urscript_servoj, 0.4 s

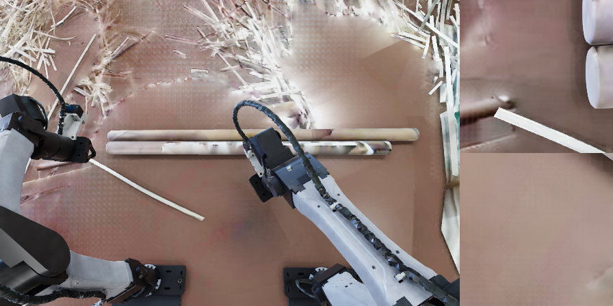R joints 29 88 58 -51 -1 -3, 254 -84 74, 13 10 -99, 54 -84 -1, 40. L joints 31 107 81 -55 2 34, 330 421 81, 16 5 -99, -6 -100 -6, 40. Camera 137 -8 713, 29 3 -96, 1 -100 -3
servoj([0.5076, 1.5341, 1.0111, -0.8832, -0.0224, -0.0545]) # right
rq_move(146) # right
servoj([0.5442, 1.8598, 1.4079, -0.9558, 0.0399, 0.6009]) # left
rq_move(146) # left

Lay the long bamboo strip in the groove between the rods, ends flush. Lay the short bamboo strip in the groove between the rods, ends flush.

servoj([0.7106, 1.5931, 1.0704, -0.7654, 0.0171, 0.0584]) # right
rq_move(147) # right
servoj([0.6563, 1.9369, 1.4946, -0.8886, 0.1185, 0.7642]) # left
rq_move(147) # left
